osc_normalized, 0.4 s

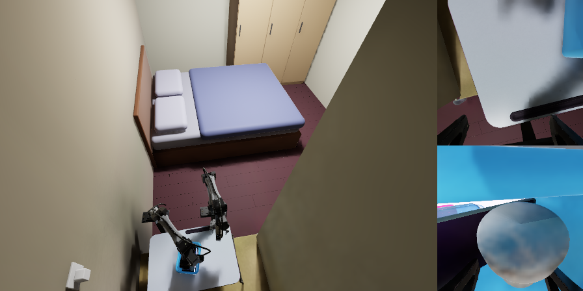R 370 26 85, 18 -11 -98, 97 -14 19, 70. L 225 259 169, 32 -6 -95, -18 -98 0, 87. Camera 714 210 1604, -67 6 -74, 9 100 0

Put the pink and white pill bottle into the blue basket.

[-0.055, -0.023, 0.134, -0.030, 0.038, -0.001, -0.54, 0.000, 0.000, 0.000, 0.000, 0.000, 0.000, -0.84]
